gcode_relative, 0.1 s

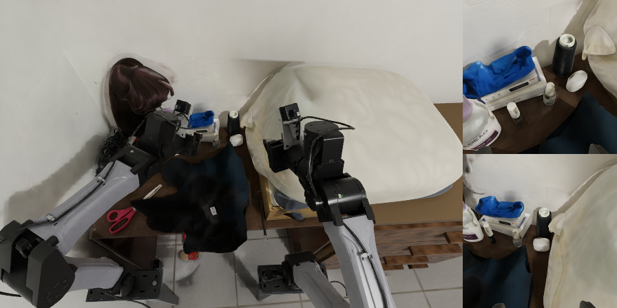R 276 -179 347, 84 28 -47, 31 -95 0, 49. L 380 54 247, 77 -32 -55, -39 -92 0, 66. Camera -95 -48 849, 55 -3 -83, -4 -100 1

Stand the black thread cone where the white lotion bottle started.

T1 G91 G1 X0.0 Y0.0 Z0.0 A0.0 B0.0 C0.0 S50.0
T2 G91 G1 X0.1 Y-0.3 Z-0.1 A0.0 B0.2 C0.1 S66.8
